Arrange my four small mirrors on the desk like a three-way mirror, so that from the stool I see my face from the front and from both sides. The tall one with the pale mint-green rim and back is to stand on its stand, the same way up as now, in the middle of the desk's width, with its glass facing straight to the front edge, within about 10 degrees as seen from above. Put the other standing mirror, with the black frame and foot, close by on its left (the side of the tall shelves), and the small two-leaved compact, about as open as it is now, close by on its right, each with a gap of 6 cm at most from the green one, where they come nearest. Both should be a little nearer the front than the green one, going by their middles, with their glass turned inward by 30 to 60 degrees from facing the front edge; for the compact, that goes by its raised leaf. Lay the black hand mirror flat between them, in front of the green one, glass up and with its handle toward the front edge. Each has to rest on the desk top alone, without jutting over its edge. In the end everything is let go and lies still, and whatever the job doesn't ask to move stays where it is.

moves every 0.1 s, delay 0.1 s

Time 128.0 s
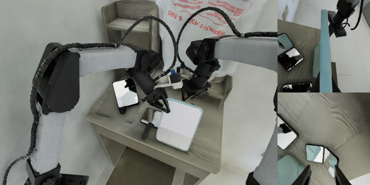C545 R547611355484599505590513541041 L523599330561559447461463415010

L499505500
L499505501
L499505501
L499504500
L499504500
L499503500
L499503500
L499503500
L499503500
L499503501
L499503501
L500503501
L499503501
L499503501
L499503500
L499503501
R505497493502495504500 L499502501501500501532
R510495486504491508500 L499502501501500501532
R518489474509483515500 L501498501500500498524
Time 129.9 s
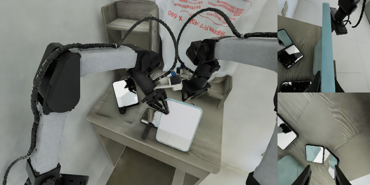C545 R548613353482598503589515543041 L521604329555565447464460415039

R522477470515477521500 L506484503500499492500
R520469469521474526500 L502472509500499489500
R515469470523472529500 L497467514500499489500
R508474469523473532500 L488458520500499490500
R503476468522474535500 L482452525500500490500
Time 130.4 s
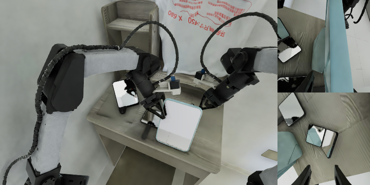C545 R560608341458590511575528560041 L519604331554565447465460415040

R497477468522480538500 L474453517500496497515
R492475468522485541500 L467460506499491505515
R487473467524491542500 L458466494500482515526
R485470468526497542500 L450460489504474521518
R481470467525501538500 L450457490507470520525
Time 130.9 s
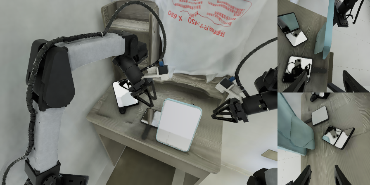C545 R563606329422560519550541577041 L507594336553571454478459412067

R479469467524504534500 L454461494508468519516
R476471473520505527500 L465474499506472515515
R475473479517507522500 L474485501503476511506
R480477490513506515500 L485492503501483506500
R486480497509505510500 L493493503501489502500
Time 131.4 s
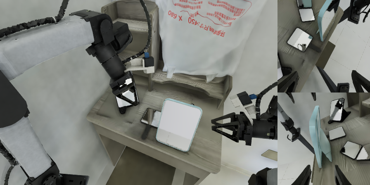C545 R556601317408525531539540583041 L492583332545586476514466407092

R493484503506503506500 L498491504502494498500
R496488503503502505500 L500489503502496496500
R497491501501502505500 L501489502502497495500
R497492500500502504500 L502488502502498495500
R497493500499501504500 L502489502502498495500
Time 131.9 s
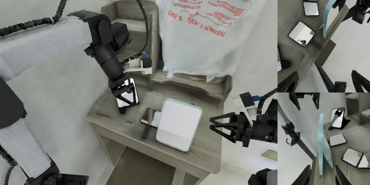C545 R554598317408519535540535585041 L490584333543588478521467408092

R497493499499501504500 L503491501501499496500
R498493499499501503500 L504494501500500497500
R498495499 L504497500
R498496498 L503497501
R499498498 L503498501
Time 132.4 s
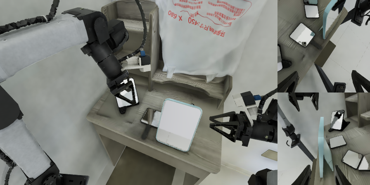C545 R554597317408517536540536585041 L490582332545587479522467408092

L502498501
L501499502
hold
hold
L500502500
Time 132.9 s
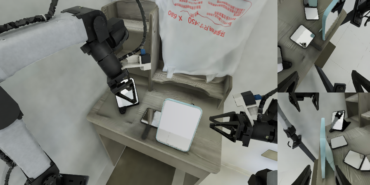C545 R553596317408517536539538584041 L491581333547586480521467408092

L500503500
L500503500
L500503500
L500502500
L500502500
L500502500
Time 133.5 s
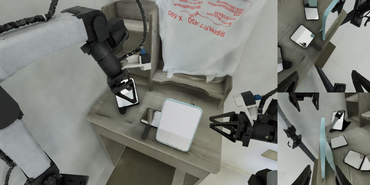C545 R553596317408517535539538584041 L491581333547586480521467408092

hold
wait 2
R497501501
R494501503
R490501505501499499500
R489500507
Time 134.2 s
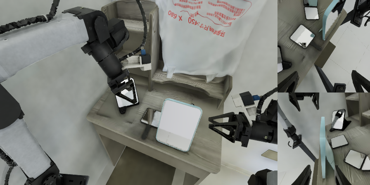C545 R551597316408518534538538584041 L491581333546586479521467408092

R490499510
R492498512
R493497513
R494496514
R494495514502501501500
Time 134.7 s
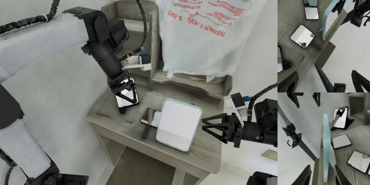C545 R547599316408519534539538584041 L491581333546586479521467408092

R493494514
R494494513504500499500
R494495513504501498500
R495495512505502498500
R494496511505502498500
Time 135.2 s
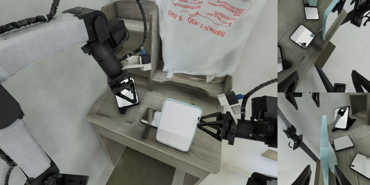C545 R544599318407519532537542583041 L491581333546586479521467408092

R495495511506502499500
R495494512506502499500
R496493512507502499500
R496492511507502499500
R497492511508502499500
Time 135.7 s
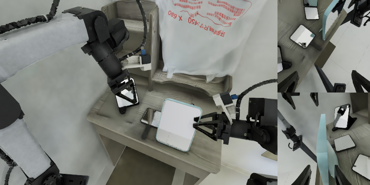C545 R541600319407519532537543582041 L491581333546586479521467408092

R497492510508502499500
R497493509507502499500
R497493509507502499500
R497493509507502499500
R498493508507502500500
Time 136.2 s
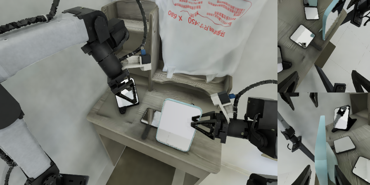C545 R540600320407518533538543582041 L491581333546586479521467408092

R499493508507502499500
R500492507507502499500
R500492507507501499500
R500492506507501499500
R499492506507501499500
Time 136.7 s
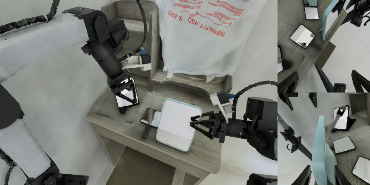C545 R540601321408518534538543582041 L491581333546586479521467408092

R500493505507501499500
R500494504506501499500
R500496503504500500500
R500498501
hold
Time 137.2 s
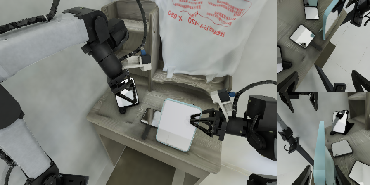C545 R540599322408516536539537584041 L491581333546586479521467408092

hold
hold
hold
hold
hold
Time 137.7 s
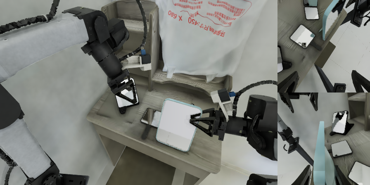C545 R540599322408516536539537584041 L491581333546586479521467408092

hold
hold
R500500499499500500460
R500500499499500500460
R500500499500500500482
R500500500500500500492
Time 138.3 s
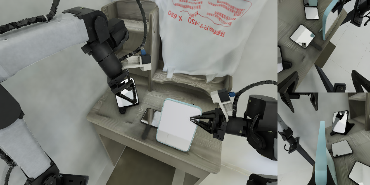C545 R540599322408516535539537584009 L491581333546586479521467408092

R500500500500500500492
R500500500500500500492
R500496500
R500491500
R500485500
R500479501
R500475504
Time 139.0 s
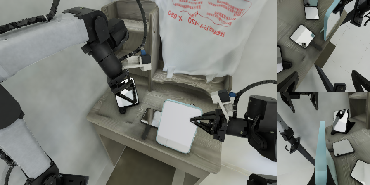C545 R539598321408517535539540583010 L491581333546586479521467408092

R500472505504500500492
R500477505504500500492
R500482505504500500492
R500485505505500500492
R500485506506499500492
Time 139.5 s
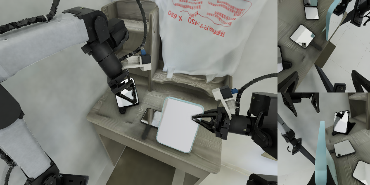C545 R539595321408518535539542582010 L491581333546586479521467408092

R500484506507499499492
R500484506507499499492
R500486505506499500492
R500492503505499500492
R500496501503499500492
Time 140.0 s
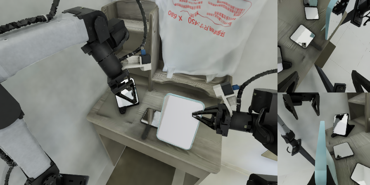C545 R540592322408517536540540583010 L491581333546586479521467408092

R500497500
R500497500
R500497500
R500498500
hold
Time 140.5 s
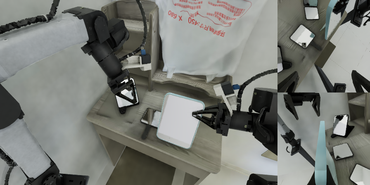C545 R540592322408517536540538583010 L491581333546586479521467408092

hold
hold
hold
hold
hold
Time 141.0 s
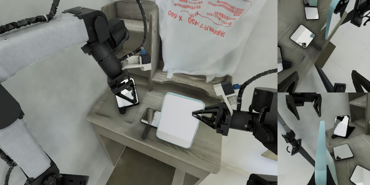C545 R539591322408517535539538584010 L491581333546586479521467408093

R497496511
R495491522
R491486541500502500492
R489483555501503500492
R489488564501505500492
R491493569502507500492
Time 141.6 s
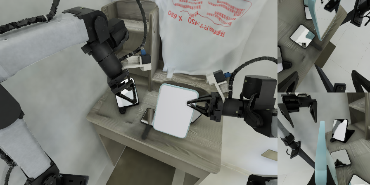C545 R536588334407516532536540585010 L491581333546586479521467408093

R492501570502508500492
R492505570501509500492
R492507566502508500492
R493507561502508500492
R495510546502507499492
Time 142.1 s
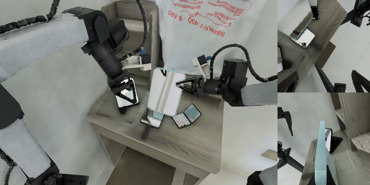C545 R532591360408516535539541583010 L491581333546586479521467408093

R497514533502506499492
R498517517501505499492
R498519508501505500492
R498516504501505500492
R499514501501504500492
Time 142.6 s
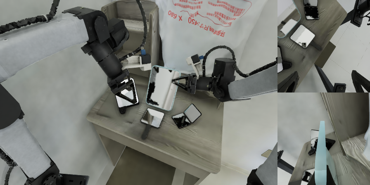C545 R531596369409516538541539582010 L491581333546586479521467408093

R500512500499504499492
R500510500498504499492
R500509500498504499492
R500509500498504499492
R501509500498504499492
R501509500498504499492
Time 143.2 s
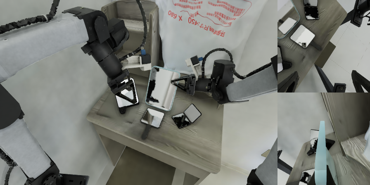C545 R530598369409515538541538583010 L491581333546586479521467408093

R501508500498504499492
R500505501498503500492
R500504501
R501504500
R501504500
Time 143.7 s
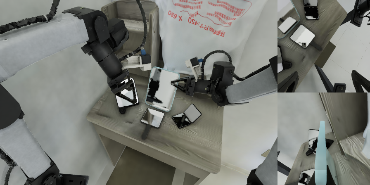C545 R530599370410515541544538582010 L491581333546586479521467408093

R501504499
R501504499
R500504499
R500504499
R500503499
R500503499
R500503499
R501503499498500500532
R501503499499500500532
R501503499499499500523
hold
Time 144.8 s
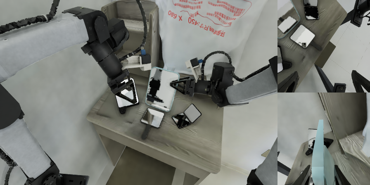C545 R531599369410516541544539581040 L491581333546586479521467408093

R509498497
R518496493
R524492488501501499500
R528487484501503498500
R522475481500509494504
